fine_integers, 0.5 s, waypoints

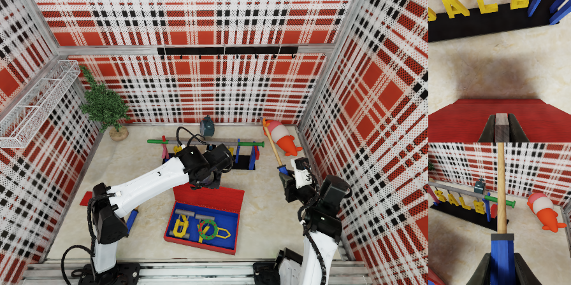R 263 -316 250, 88 32 -34, 34 -94 1, 24. L 274 -44 198, 39 -8 -92, -20 -98 0, 14. Camera -124 -61 882, 65 -1 -76, -1 -100 0
26311,-31567,24996,-23896,-4241,-16736,2388,27353,-4352,19763,30233,-3042,6221,1408

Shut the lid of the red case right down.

26313,-31570,25002,-23898,-4241,-16740,0,20002,-3037,19976,30080,-3104,6305,1040
